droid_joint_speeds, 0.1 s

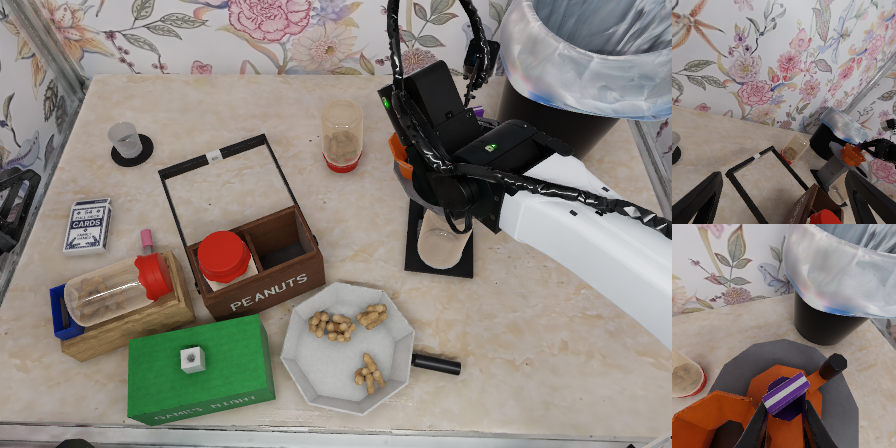R joints 36 99 87 -39 46 37, 418 -147 244, 79 -32 -53, -35 -94 6, 26. L joints 43 80 32 61 74 -46, 323 392 261, 86 -51 7, -46 -70 55, 92. Camera 3 -1 710, 51 3 -86, 3 -100 -2

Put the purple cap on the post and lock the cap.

[0.08, 0.53, 0.77, -0.97, 0.33, 0.91, 0.77, 0.00, 0.00, 0.00, 0.00, 0.00, 0.00, 0.04]
